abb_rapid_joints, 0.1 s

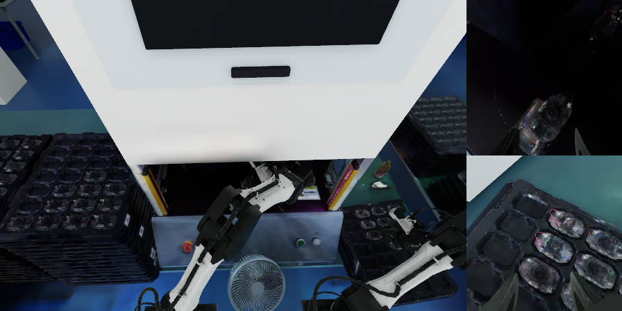R joints -64 154 101 -48 -47 -106, 293 -550 116, 61 44 -66, 60 -80 1, 49. L joints -48 129 100 -53 -55 -78, 407 -14 320, 67 48 -57, 58 -81 -1, 49. Camera -65 72 1045, 63 -1 -77, -3 -100 -1
T_ROB_R: MoveAbsJ [-63.9,154.2,100.8,-48.0,-47.4,-106.2], vmax, fine, tool0;
T_ROB_R: g_MoveTo 49.1;
T_ROB_L: MoveAbsJ [-47.7,128.5,99.9,-52.5,-54.6,-78.3], vmax, fine, tool0;
T_ROB_L: g_MoveTo 48.7;

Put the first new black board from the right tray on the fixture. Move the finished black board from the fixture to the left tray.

T_ROB_R: MoveAbsJ [-63.9,154.7,101.5,-50.3,-48.2,-106.4], vmax, fine, tool0;
T_ROB_R: g_MoveTo 48.0;
T_ROB_L: MoveAbsJ [-47.8,128.8,100.3,-52.9,-54.9,-78.7], vmax, fine, tool0;
T_ROB_L: g_MoveTo 47.5;
